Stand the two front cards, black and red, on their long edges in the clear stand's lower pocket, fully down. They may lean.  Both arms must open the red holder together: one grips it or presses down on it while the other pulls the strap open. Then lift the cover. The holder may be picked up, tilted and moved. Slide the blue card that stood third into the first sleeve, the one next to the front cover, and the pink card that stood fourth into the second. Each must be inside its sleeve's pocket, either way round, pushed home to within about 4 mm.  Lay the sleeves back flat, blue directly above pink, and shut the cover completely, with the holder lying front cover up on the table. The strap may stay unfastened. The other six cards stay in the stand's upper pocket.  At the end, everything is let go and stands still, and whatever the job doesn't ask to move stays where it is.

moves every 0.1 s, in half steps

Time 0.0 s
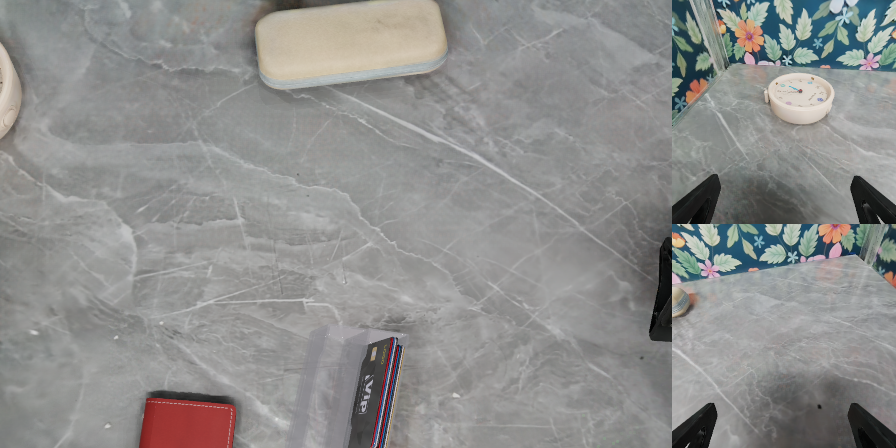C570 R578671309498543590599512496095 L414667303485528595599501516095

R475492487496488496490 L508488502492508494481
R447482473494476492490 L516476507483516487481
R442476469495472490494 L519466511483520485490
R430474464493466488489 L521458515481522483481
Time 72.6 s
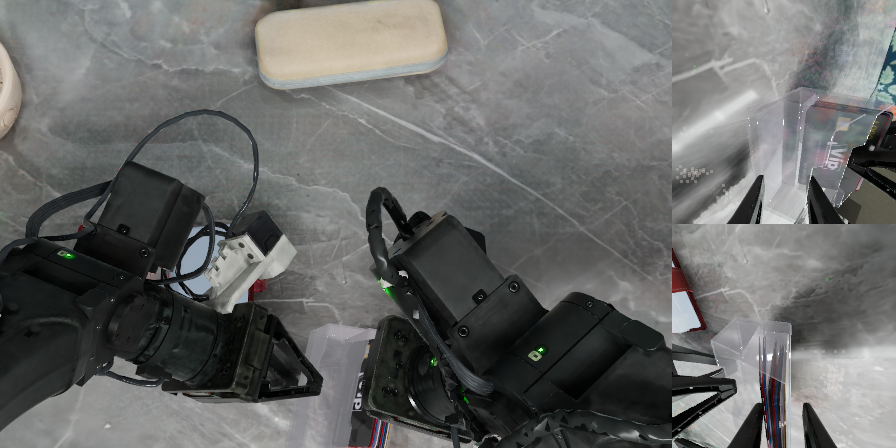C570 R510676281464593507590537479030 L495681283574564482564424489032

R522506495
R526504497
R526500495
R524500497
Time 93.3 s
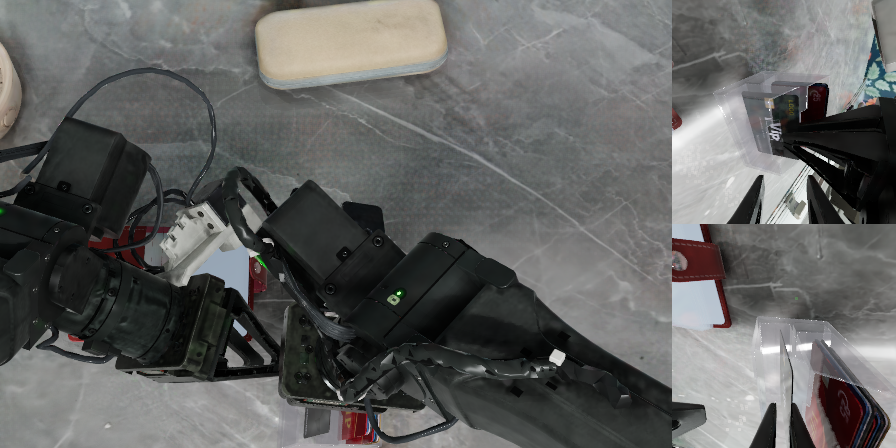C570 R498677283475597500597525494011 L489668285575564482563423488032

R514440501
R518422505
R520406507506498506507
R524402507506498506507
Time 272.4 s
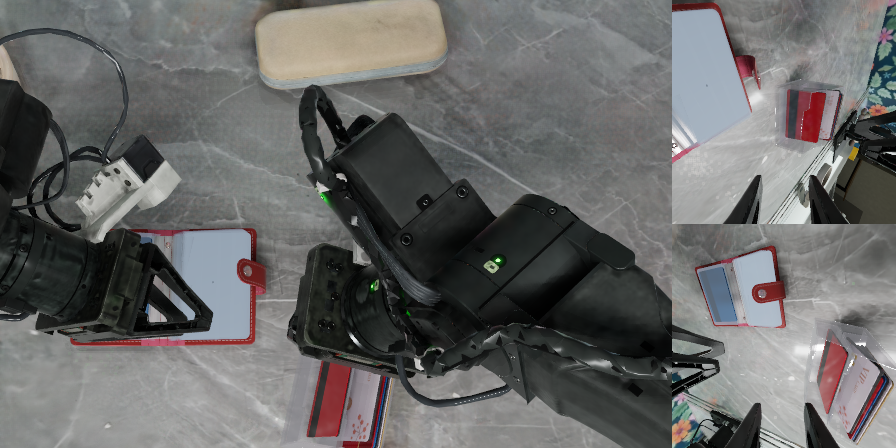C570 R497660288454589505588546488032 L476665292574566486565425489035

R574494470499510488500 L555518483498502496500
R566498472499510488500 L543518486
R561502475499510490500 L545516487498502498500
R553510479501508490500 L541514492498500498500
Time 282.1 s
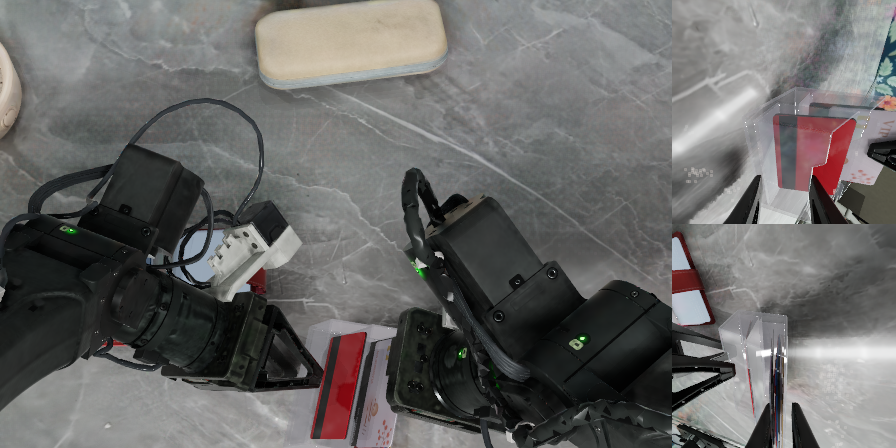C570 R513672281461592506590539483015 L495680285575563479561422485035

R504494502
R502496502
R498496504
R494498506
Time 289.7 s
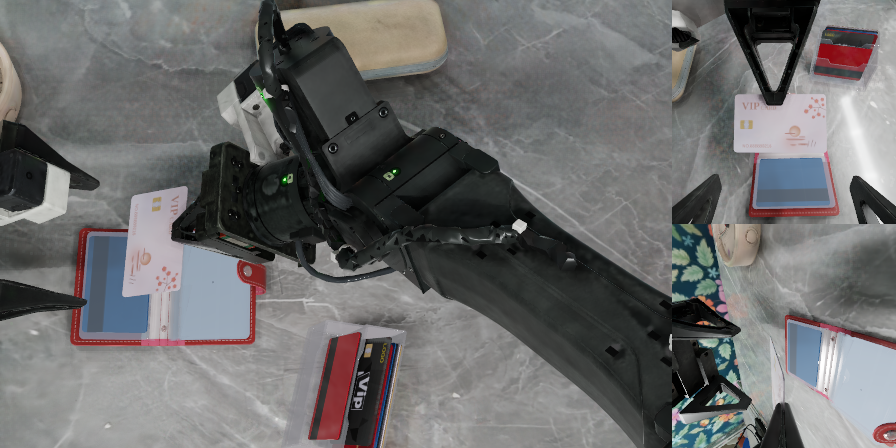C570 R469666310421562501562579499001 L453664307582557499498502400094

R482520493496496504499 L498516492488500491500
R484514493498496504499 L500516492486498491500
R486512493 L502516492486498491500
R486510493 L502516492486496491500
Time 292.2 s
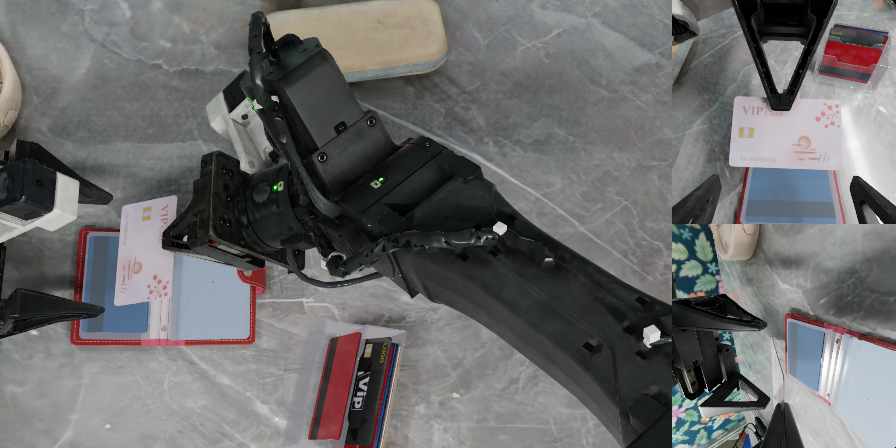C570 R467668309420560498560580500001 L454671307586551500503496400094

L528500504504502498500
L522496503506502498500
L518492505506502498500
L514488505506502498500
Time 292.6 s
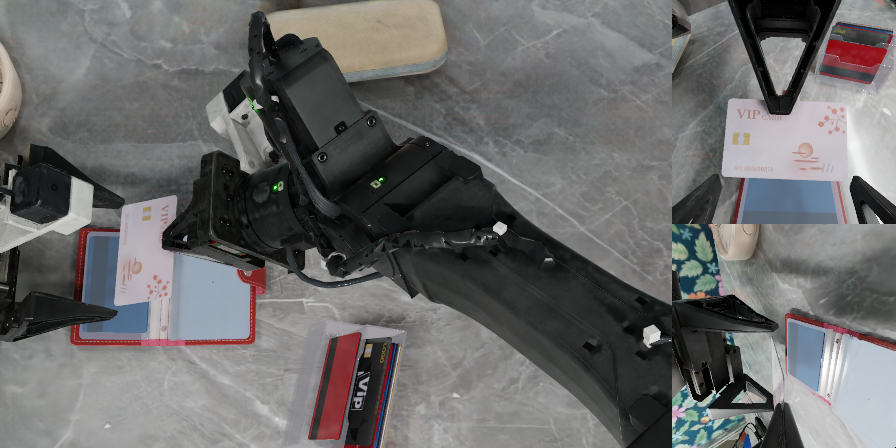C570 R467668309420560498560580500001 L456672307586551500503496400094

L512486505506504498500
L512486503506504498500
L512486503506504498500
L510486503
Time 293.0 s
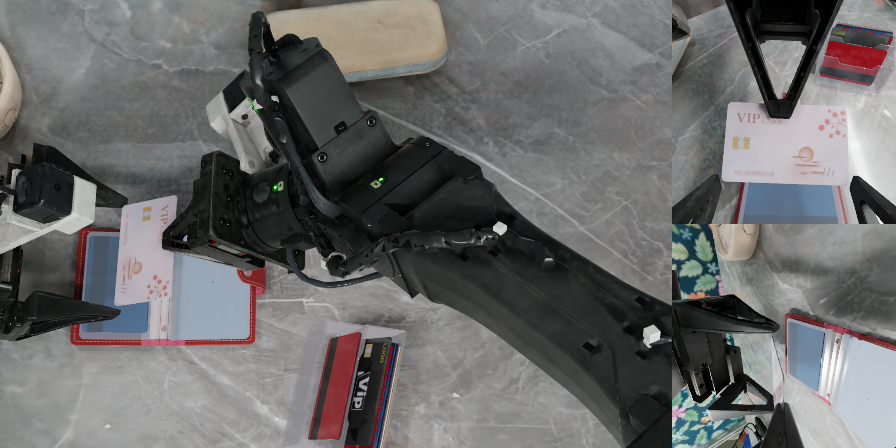C570 R467668309420560498560580500001 L457672306586551500502496400094

L508488502
L502490504
L500492504
L500496504
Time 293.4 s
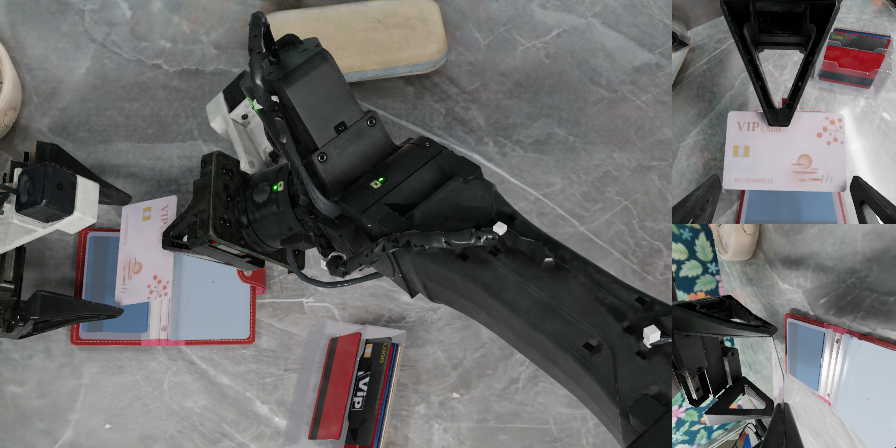C570 R467668309420560498560580500001 L458671307586550500502498400094

L500498504
hold
hold
hold
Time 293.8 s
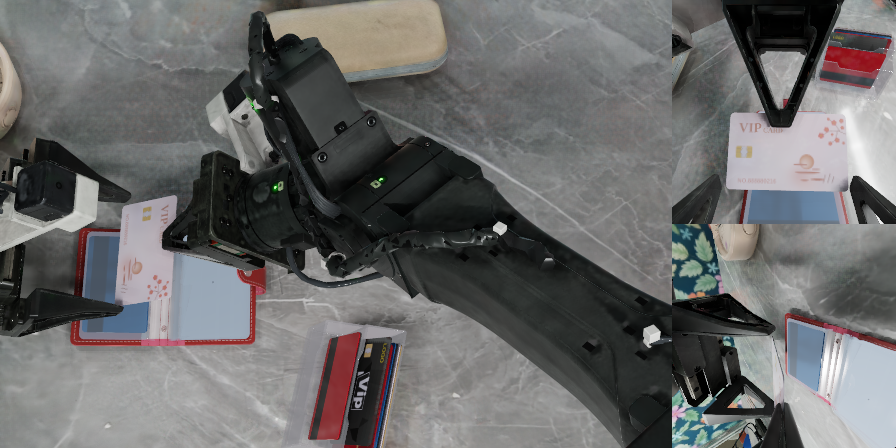C570 R467668309420560498560580499001 L458671307586550500501499400094

hold
L502500500
L506498500
L506498500498500500495
L506498500498500500495
L502498500498498500490
L500500500498498500490
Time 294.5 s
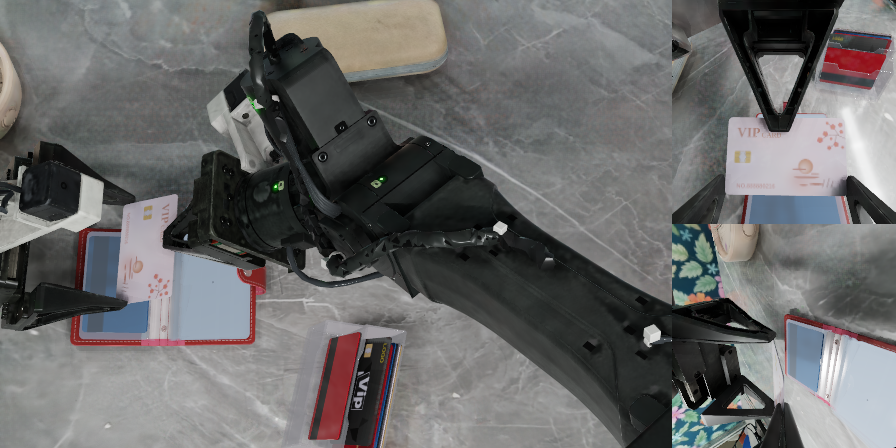C570 R467668309420560499560580500001 L459671307586550500500499400086

L500500500498498500490
L500500500498498500490
L500500498498498500495
L500500500498498500495
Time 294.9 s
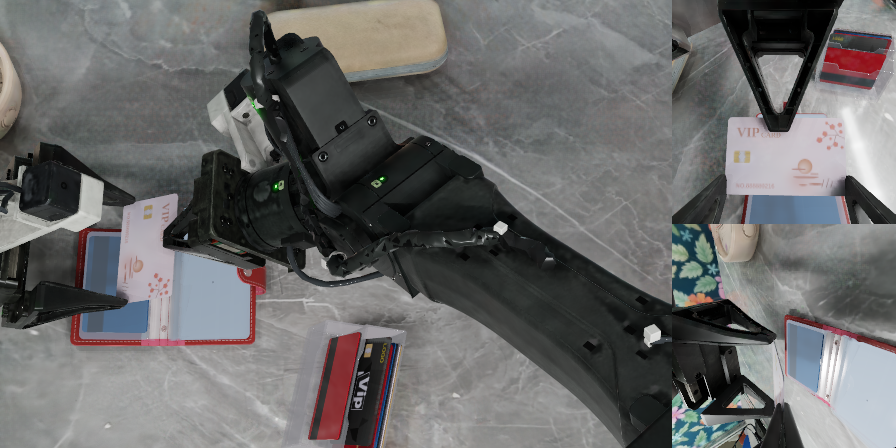C570 R467668309420560499560580500001 L459671307586550500500499400085

L500500500498498500495
L500500498498498500505
hold
hold
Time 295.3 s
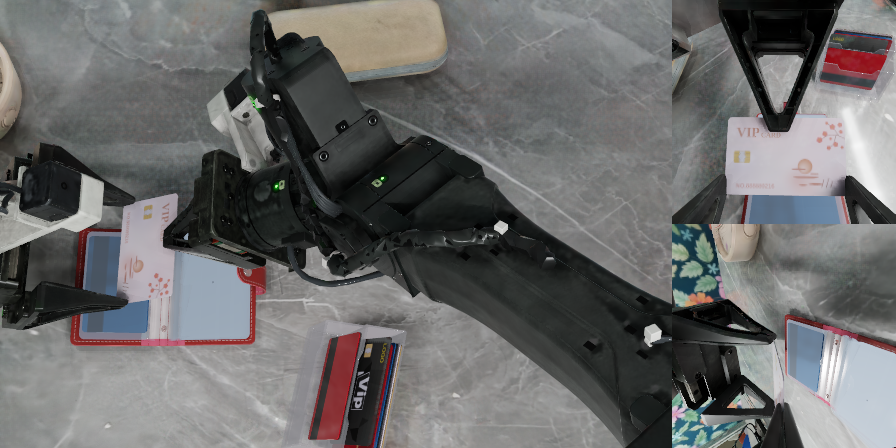C570 R467668309420560499560580500001 L459670307586550500501499400085

hold
hold
L500500500498500500514
L500500500498500500511
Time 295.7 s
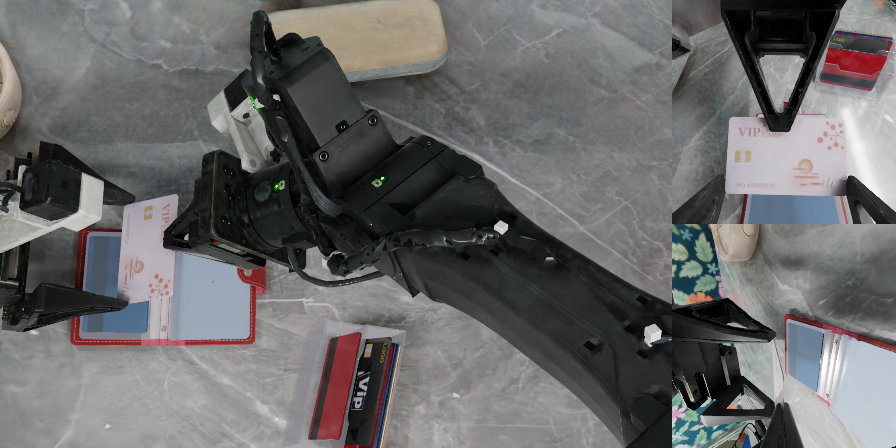C570 R467668309420561498561580499001 L459670307586550501502498400091

L500500500500500500507
hold
R498496502
R498496504
R498496504 L500504498
R498496504 L502504498500504500500
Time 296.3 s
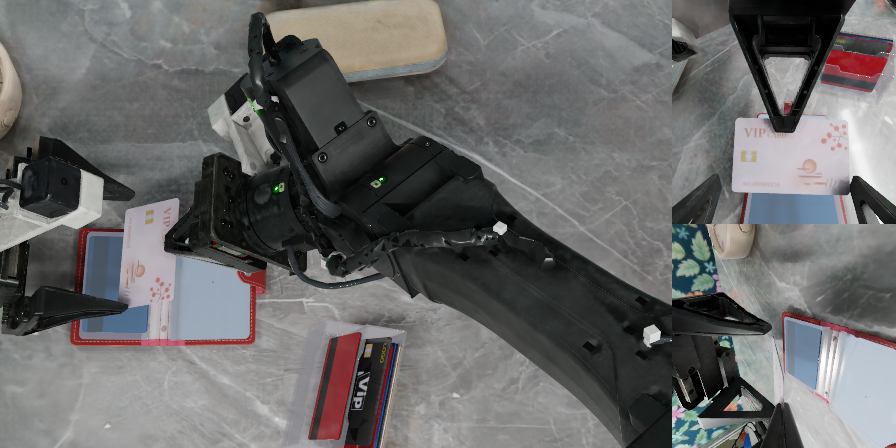C570 R467668308421561498561579499001 L459670307586550501502498400094

R498496504 L502506498
R498496504 L502506498496504500500
R498496504 L502508500496502500495
R498496504 L502510500494502500495
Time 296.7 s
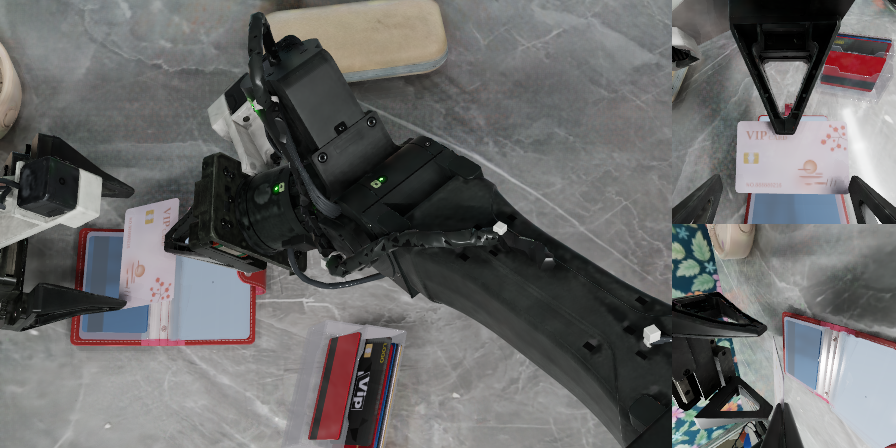C570 R467668308421561498561579499001 L459669307586550501501500400091

R498498504 L502514496494500500490
R498498504 L502514496494500500492
R500498502 L502514496494500500500
L502514498494500500500
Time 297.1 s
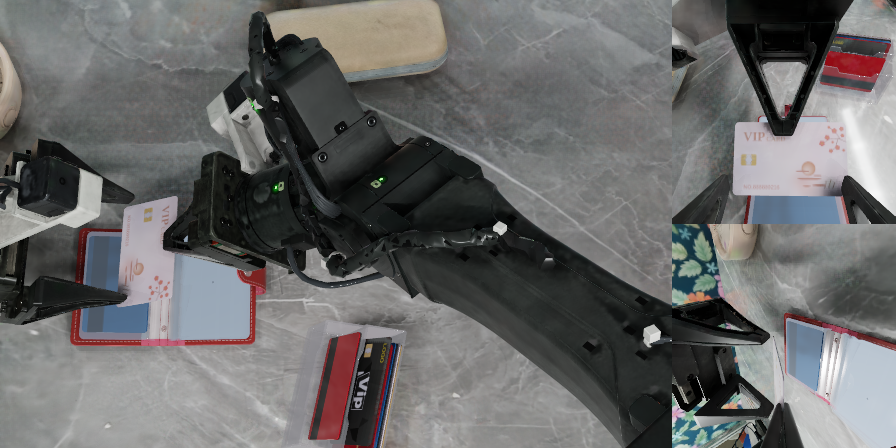C570 R467668309420560498560580499001 L459669307586550500501500400082

L502514498494500500500
L500514498
L500508498496500500495
L500504500498500500495
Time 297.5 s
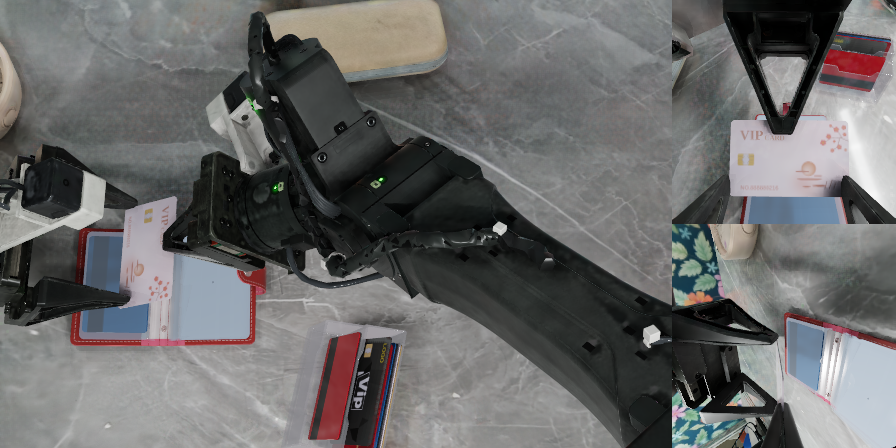C570 R467668308420560498560580499001 L459671307587550499501498400079

L500502500498500502490
L498502498498500502492
L500502498498500502495
R502500504 L500502496
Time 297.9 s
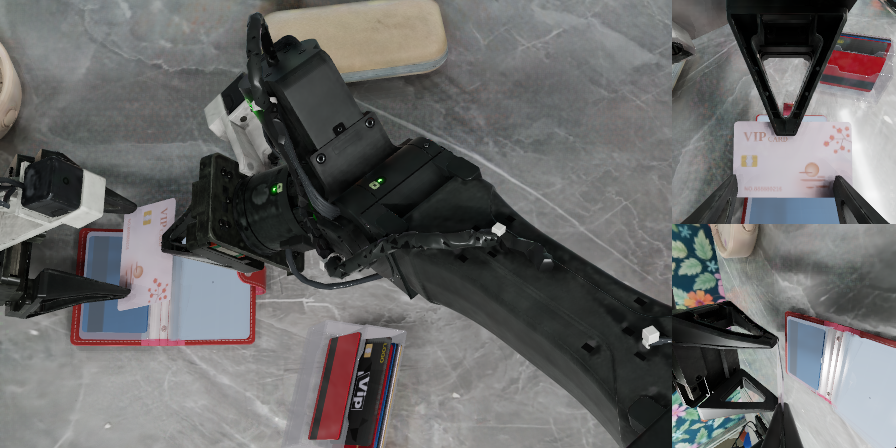C570 R467668308420560498560580499001 L459670307587550499501498400070

R502500504
hold
hold
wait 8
L498502500500500500525
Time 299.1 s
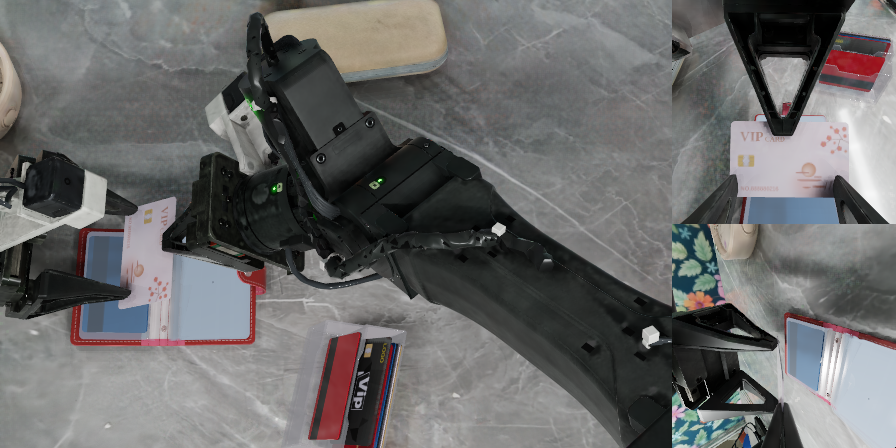C570 R467668308420561498561580500001 L459671307587550499501497400076

L498502500500500500525
L498502500500500500513
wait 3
L502502498
L502506498
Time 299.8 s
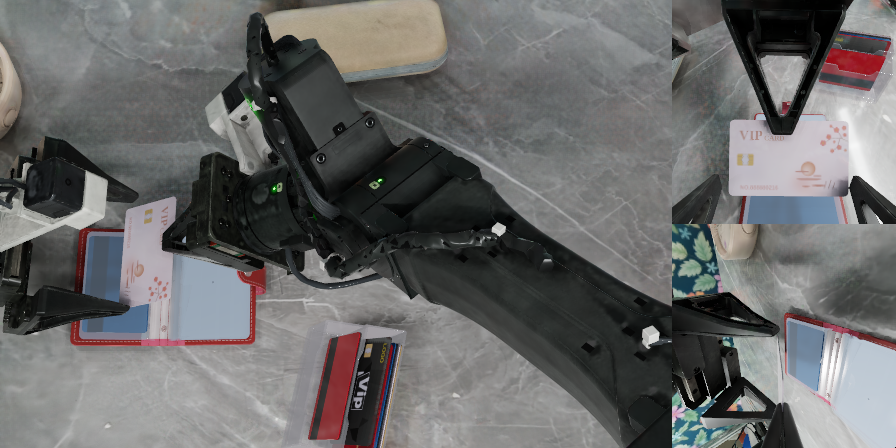C570 R467668308420561498561580500001 L459671307586551499500497400094

L504508498
L506508500
L506506502
L504504502
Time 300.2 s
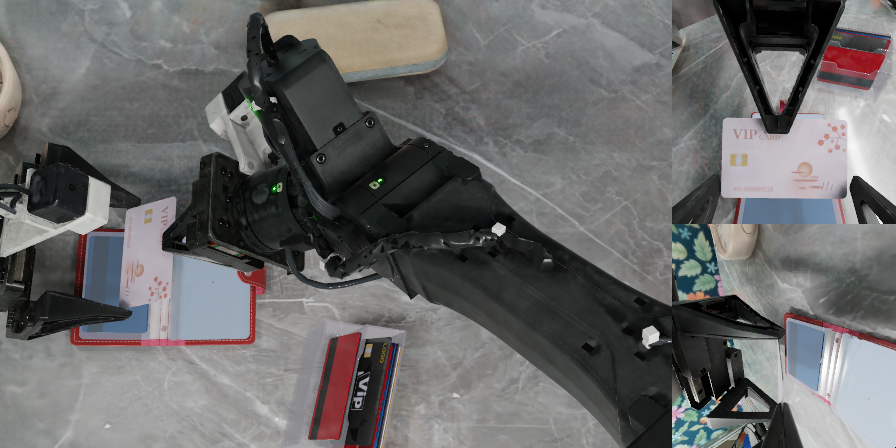C570 R467668308420561498561580500001 L460672306586550498500496400094

L502502504
L502502502
hold
hold
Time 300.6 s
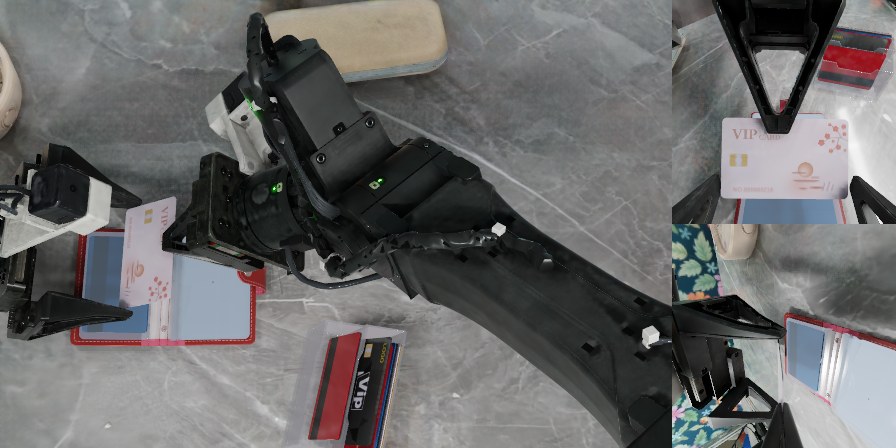C570 R467668308420561498561580500001 L460672306586551499500496400094

hold
hold
hold
hold
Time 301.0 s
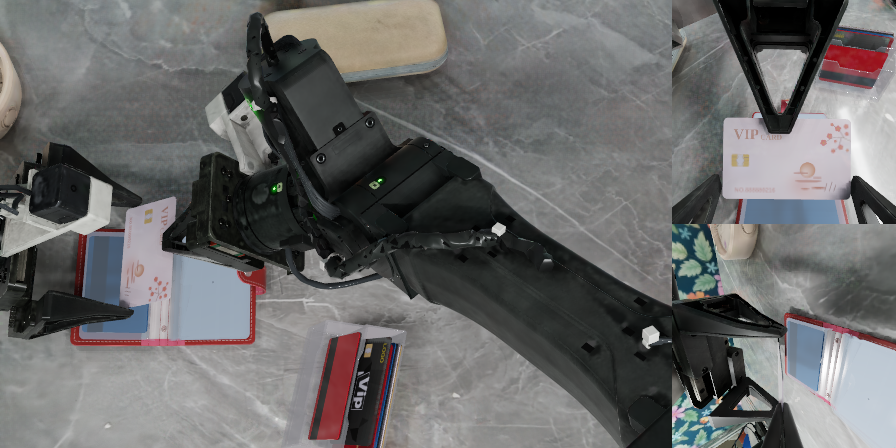C570 R467668308420561498561580500001 L460672307586551499501497400094

hold
L500498500500500494500
L500498500501500490500
L500498500501500488500
L500496500501500484500
L500494500501500482500
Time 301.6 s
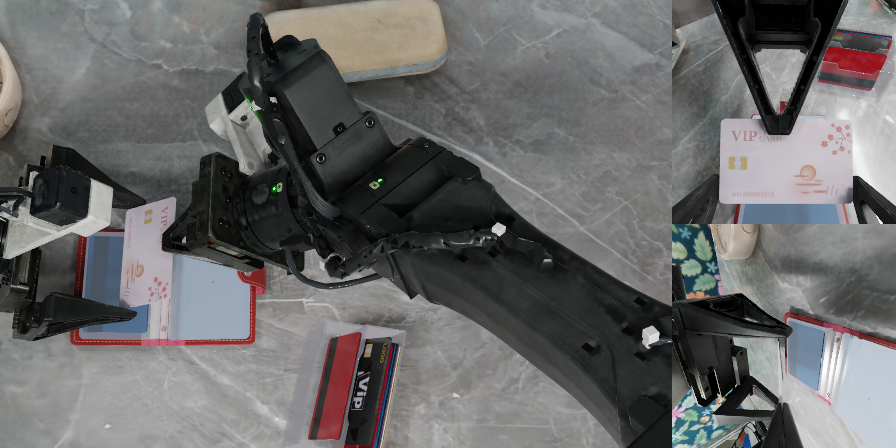C570 R467668308420560498560580500001 L461673306588548498500497400094

L500492500501500480500
L498490500501500480500
L496488502501498480500
L494486504501498484500
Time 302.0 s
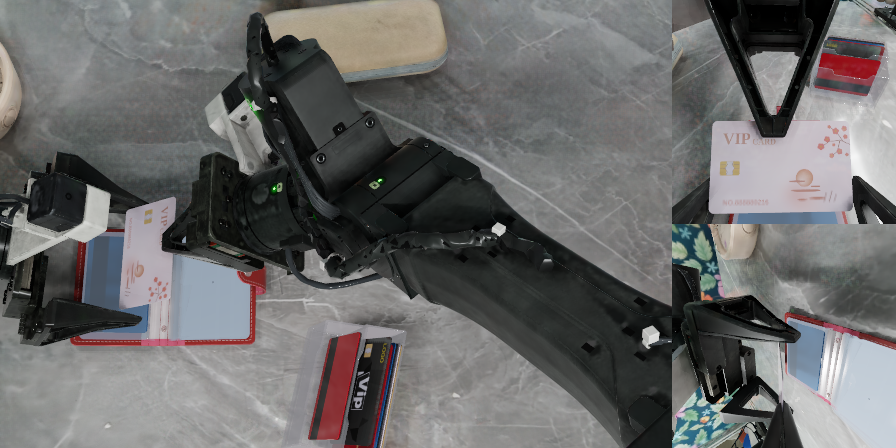C570 R467668308420560498560580500001 L461674306591542497498496400094

L492484506501498488500
L492484506500498492500
L492484508502496492500
L491484510502496494500
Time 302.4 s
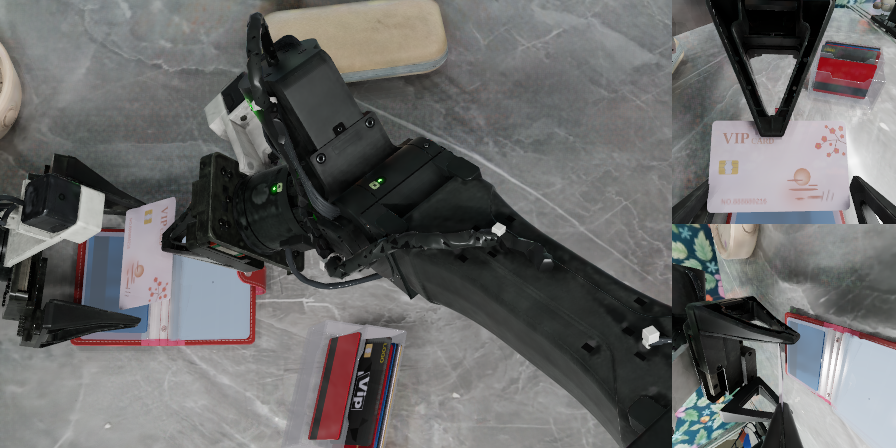C570 R467668308420560498560580500001 L461674305592540497498496400094

L494486508502498494500
L498490506
L500494502
hold
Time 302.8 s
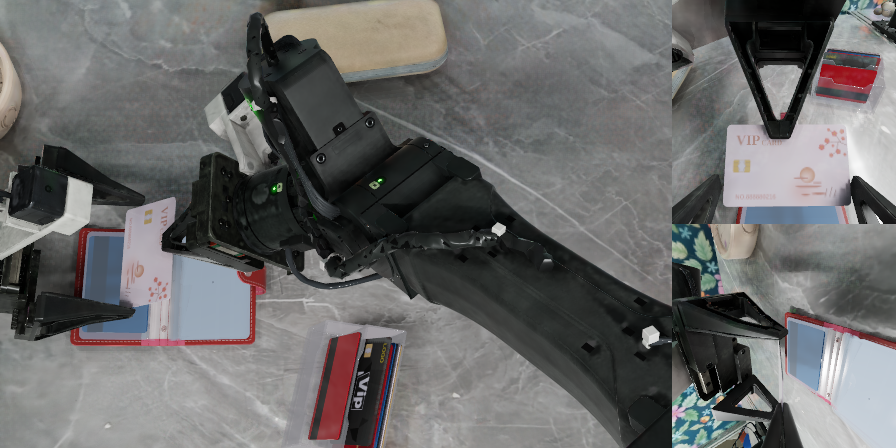C570 R467668308420560498560580500001 L461672307593537498499497400094

L500504498
hold
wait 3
L498500500
L496500500
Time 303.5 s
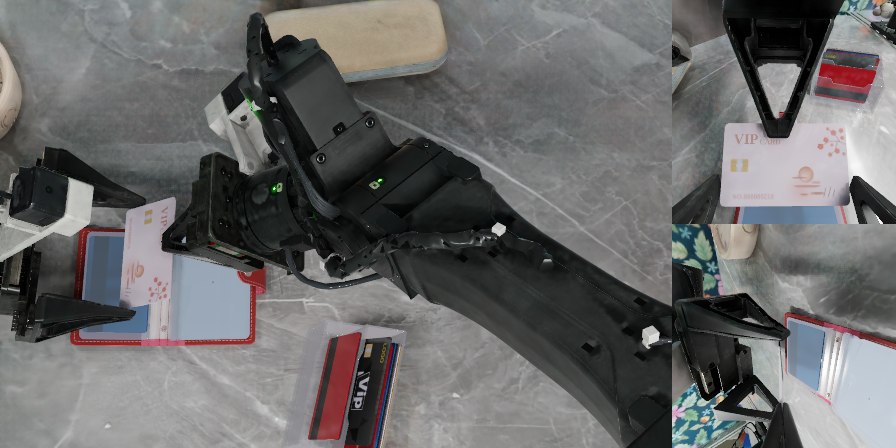C570 R467668308420560498560580500001 L461672306593537498499497400094

L494502500
L492502502
L494502502
L496500500
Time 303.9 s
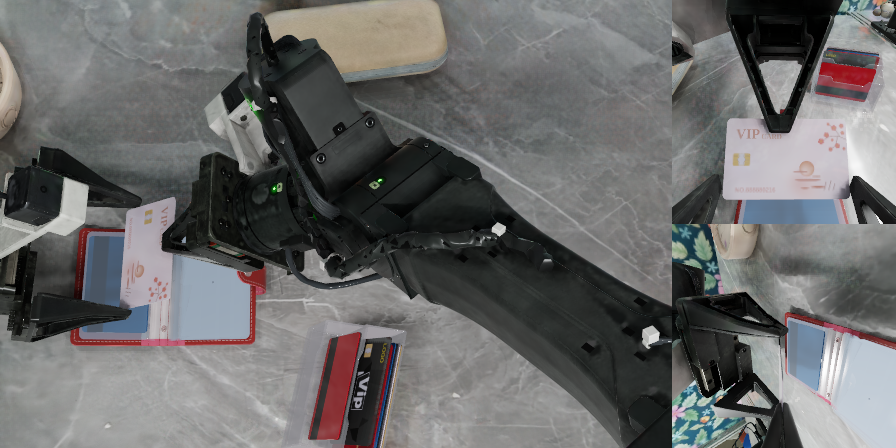C570 R467668308420560498560580500001 L460672306593537498499497400094

L498500498500500502495
L498500500500500502495
L498500500502500502490
L498500500502500502490
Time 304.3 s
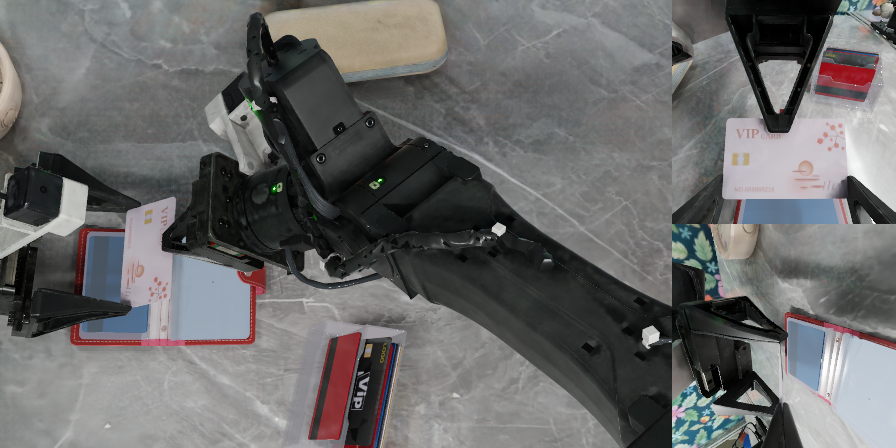C570 R467668308420560498560580500000 L460672306593537498499497400086

L498500500500500502490
L498500500502500502490
L498500500502500502495
L498500500502500502495
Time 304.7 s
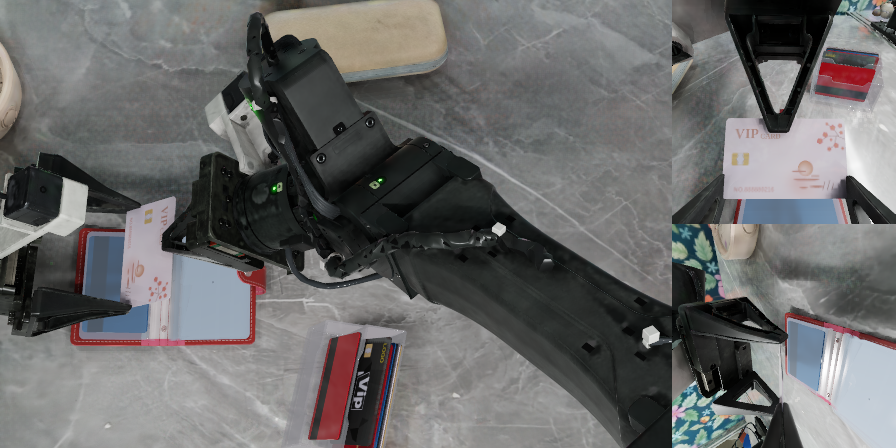C570 R467668308420560498560580500000 L460672306593537498499496400085

L498500500500500502495
L498500500500500502505
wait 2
R500500500500500500518
R500500500498500500518
R500500500500500500513
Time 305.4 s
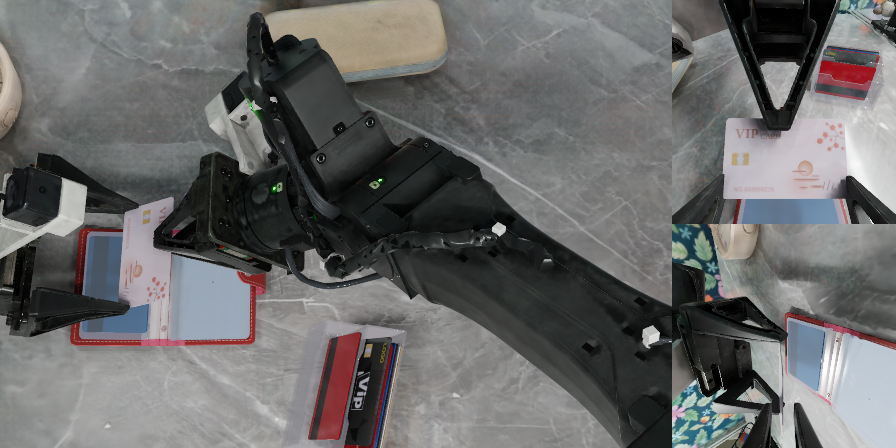C570 R467668308420560498560580500017 L459673306593538498500496400085

hold
L504496500
L504496500
R512494501 L504496500
R522486501 L504496500
R528492510 L504496500
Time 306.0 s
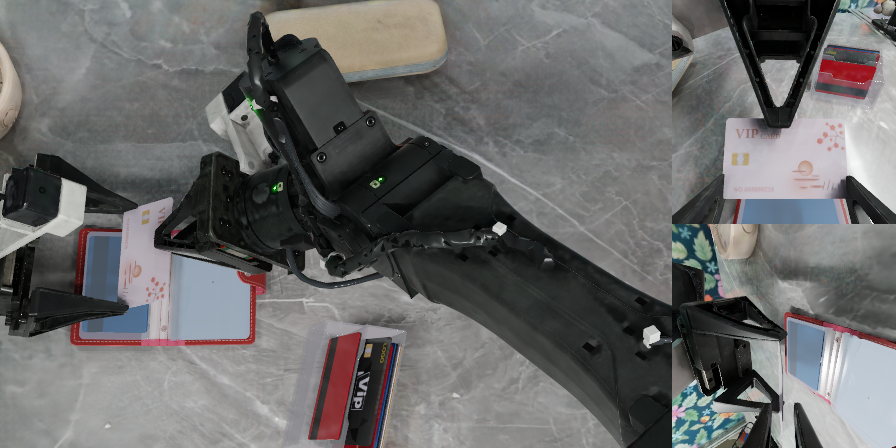C570 R467668308420561498561580499018 L459673306593538498500496400085

R533498522500500504500 L502496500
R534508532
R530518538500498506500
R522530527500496506500
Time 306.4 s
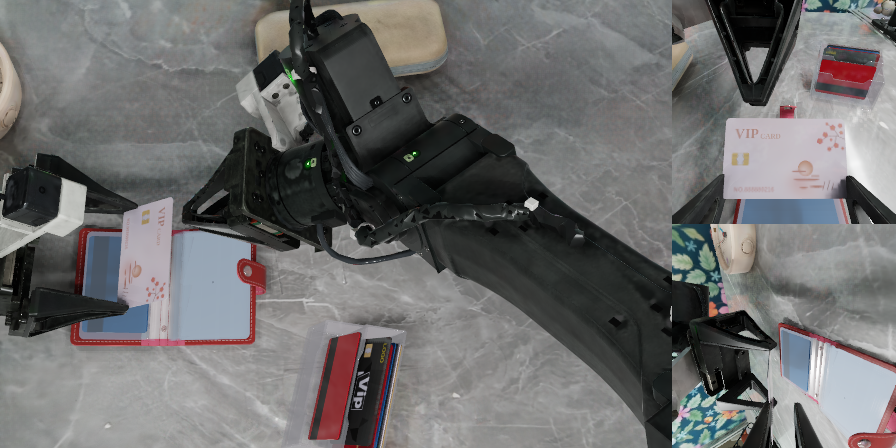C570 R472667314419559499559581498018 L459673306593538498500496400085

R515544519500494504500
R514554505500494502500 L498500500502500508500
R514558499 L494504500503502518500
R516560495 L492506500502502528500
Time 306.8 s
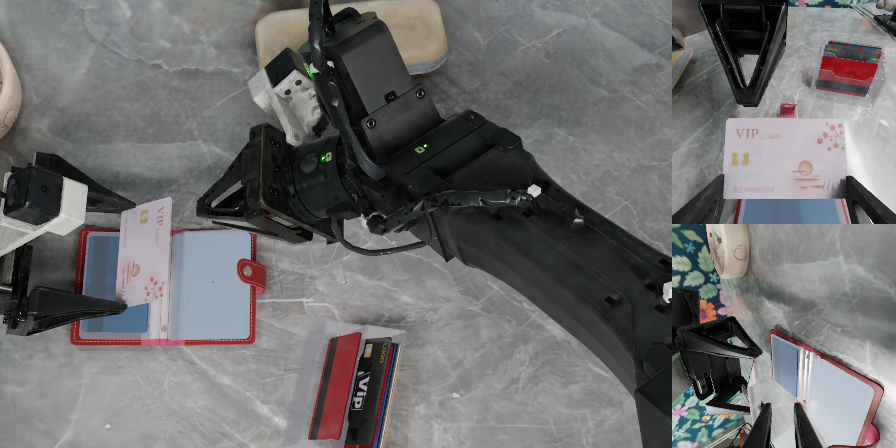C570 R474671316418558499558582500018 L458673307591541498500497400085

R520566493 L490510497502504534500
R520562493 L490514495502504536500
R518556495 L492518496500504536500
R514550495 L490520497500504538500
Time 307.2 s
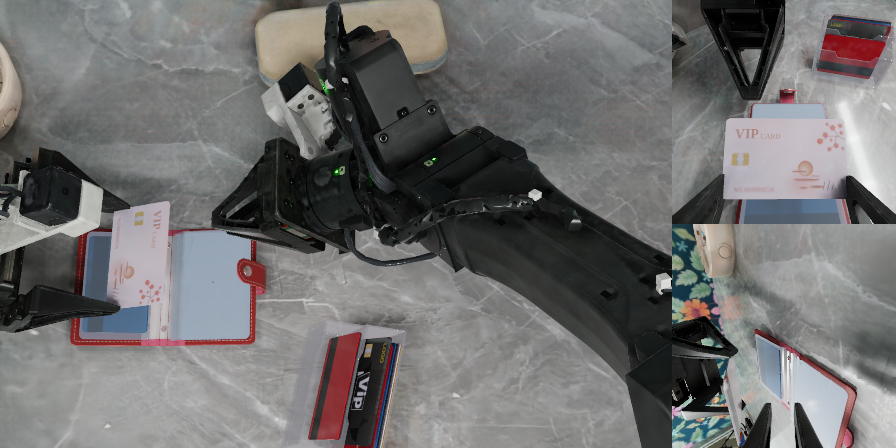C570 R477676316418558499558582500018 L457673306583555497499497400085

R514548495 L488518497500504538500
R514550493 L488518499502504538500
R516552493 L488514501504504538500
R516552493 L486510503504504538500
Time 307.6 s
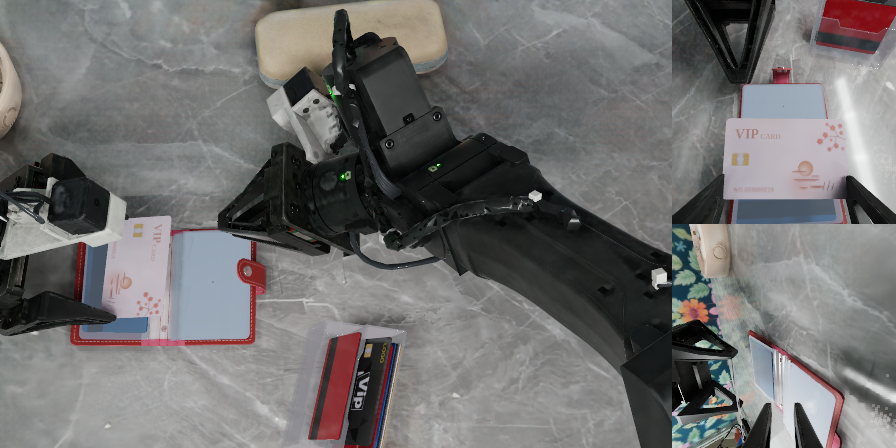C570 R478679316418557499557582501018 L456675305573569495497496400085

R518552493 L486510505504504538500
R514546493 L484510507504504538500
R513540491 L484510503504504540500
R509534490 L484510501502504540500
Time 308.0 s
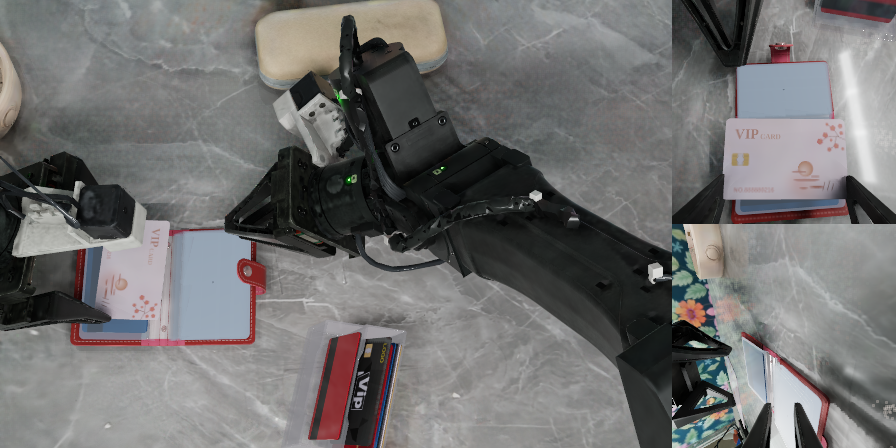C570 R479681316418557499557582501018 L455677305560580494495497400085

R509534490 L484508501502502540500
R509534490 L486508503502502532500
R509532490 L486510501503500524500
R509530490 L490510501501500516500
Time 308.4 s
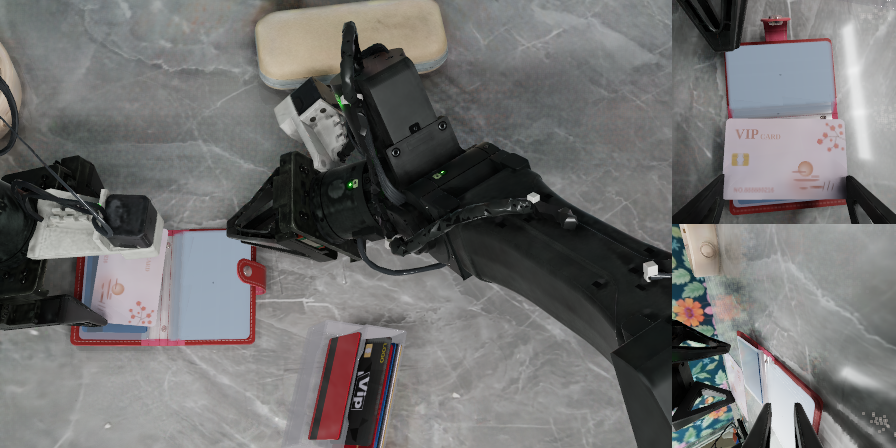C570 R479683316418557498557582500018 L454679305548587494494496400085

R506520494 L494512504501500510500
R502508498 L498514504502500506500
L502516502
L502516502
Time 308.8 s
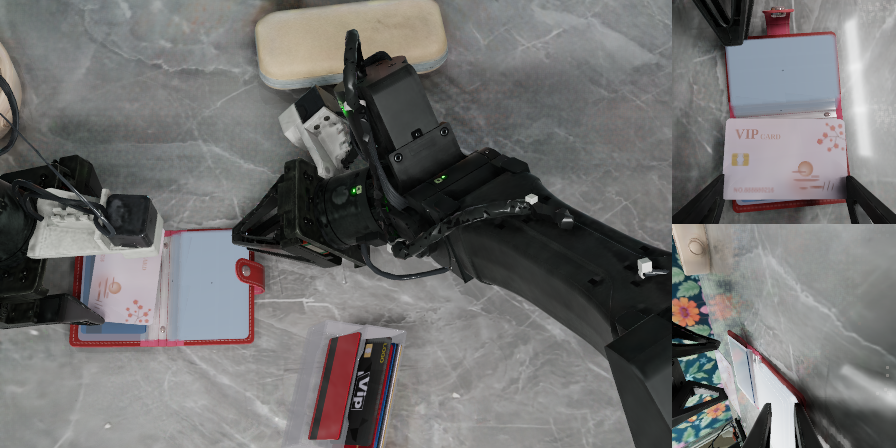C570 R480685315418558497558582500018 L453679306547588494494497400085

L502516500
L500514498
L500514498
L500514496
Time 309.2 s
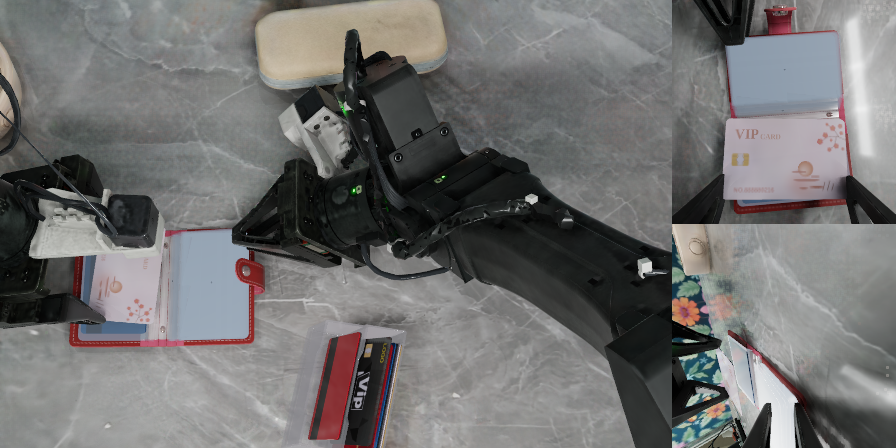C570 R480685315418558497558582500018 L453679306547588495494497400085

L500512498
L500510498
L500506500
L500506500
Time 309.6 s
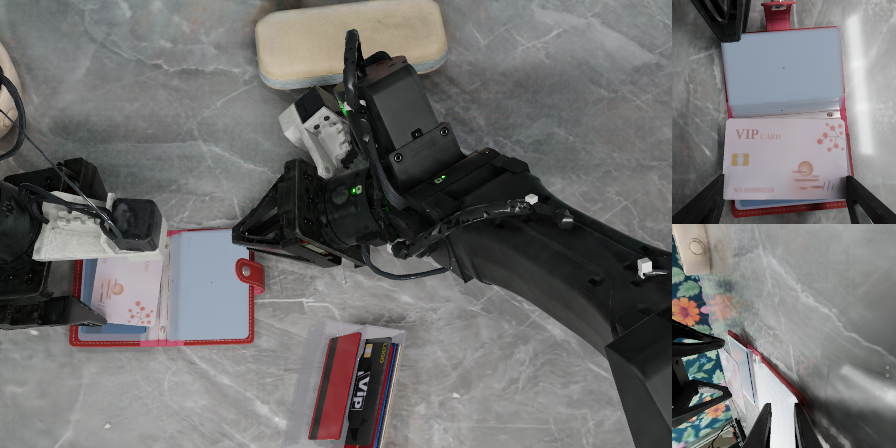C570 R480685315418558497558582500018 L453680306545589495494497400085

L500504498
L500504498
L500504498
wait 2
R502488498
R504476498
R500466496
R496456494
R486454493
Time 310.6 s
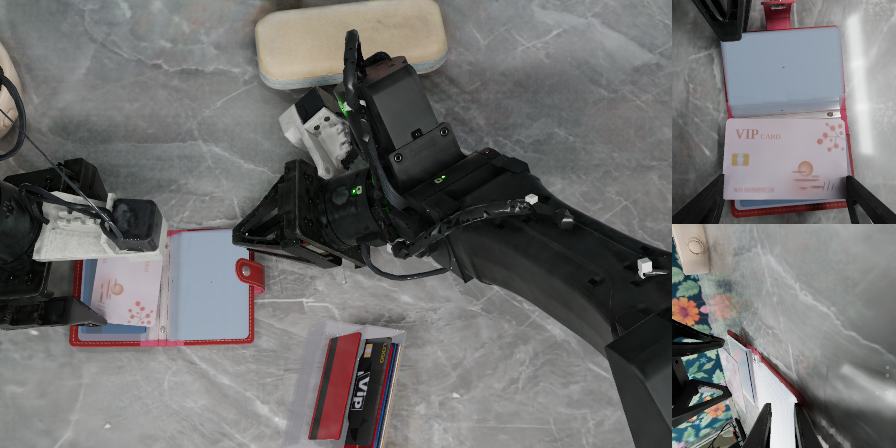C570 R480685315419558497558582500018 L453680306545589495494497400085

R478454493
R478458497
R474460497
R480468501
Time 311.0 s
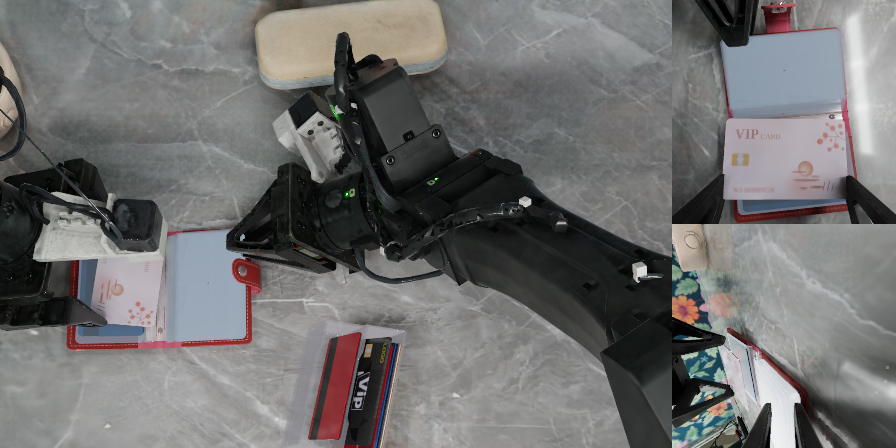C570 R478685313419558496558581498018 L453681306545589495494497400085

R488474505
R494480508506504502500
R498486508506502502500
R500492508506502502500
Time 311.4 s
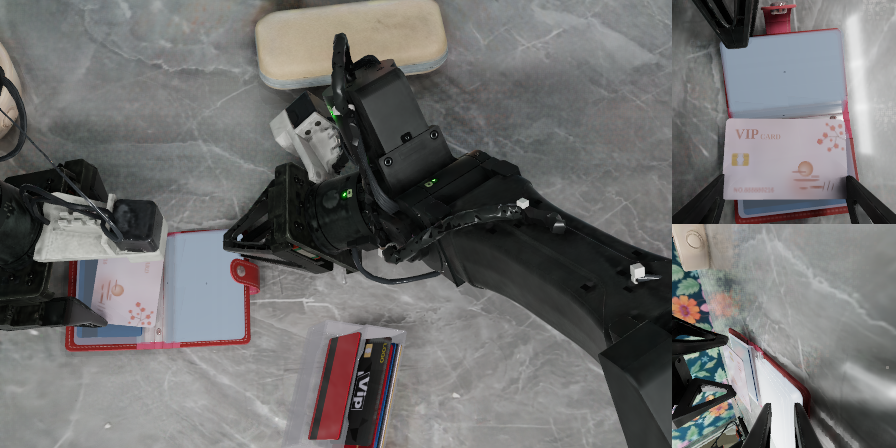C570 R478684314418558496558582498018 L453681306545589495494497400085

R504498506
R504500504
R504504504
R506510502
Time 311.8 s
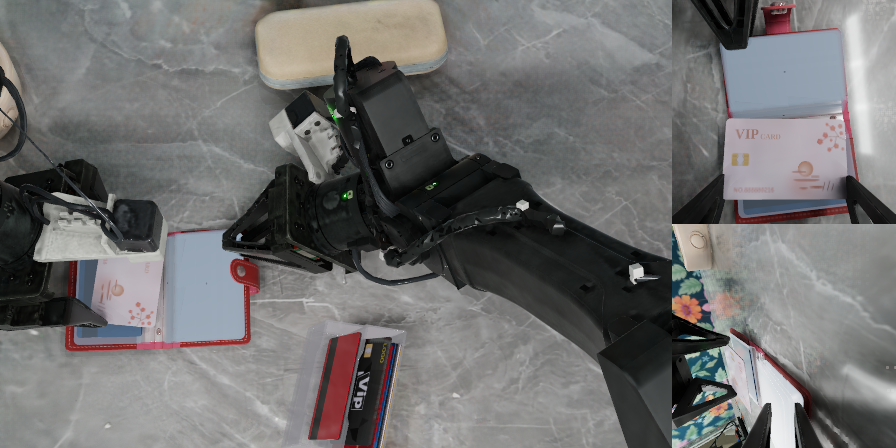C570 R478685314418557496557582500018 L453681306545589495494497400085

R508510502
R506510500
R506510500
R506510498
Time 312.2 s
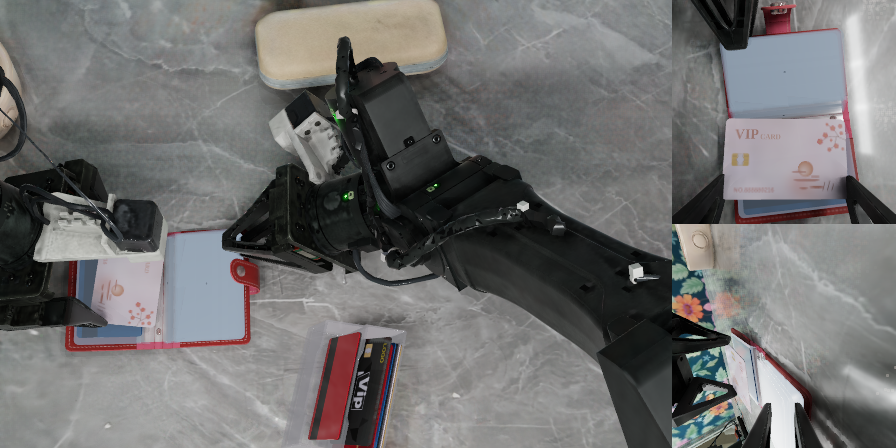C570 R478685314417556497556583500018 L453681306545589495494497400085

R506510498
R506510498
R506510500
R506510500498504494500
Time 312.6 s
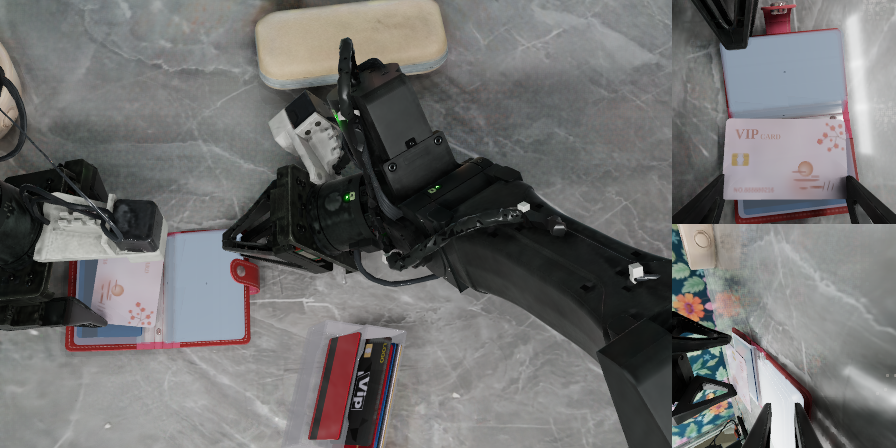C570 R478685314417555497555583501018 L453681306545589495494497400085

R506510500498504494500
R504510498498502494500
R504508498
R506508498
R506508500
R506508498
R504508498
R504508498
R500498500
R494486500
R500474502
R508466504
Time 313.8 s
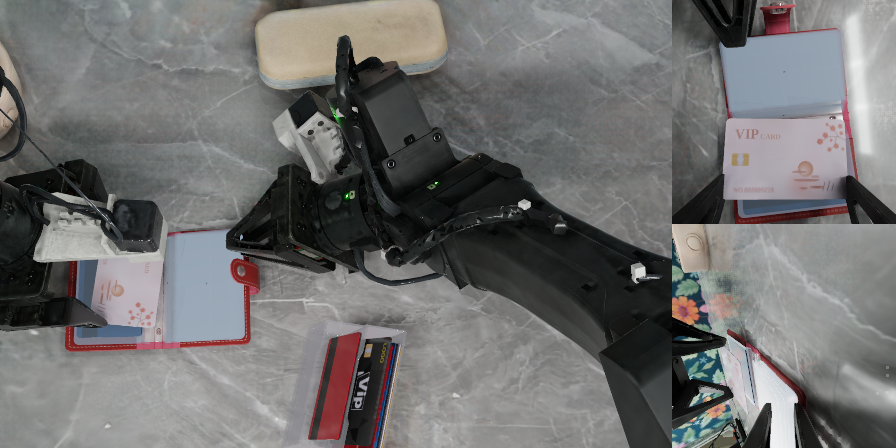C570 R479685314419558497558581499017 L453681306545589494494497400085

R512450505500498502500
R514440505502494504500
R500432504502494508500
R486418507505494512500
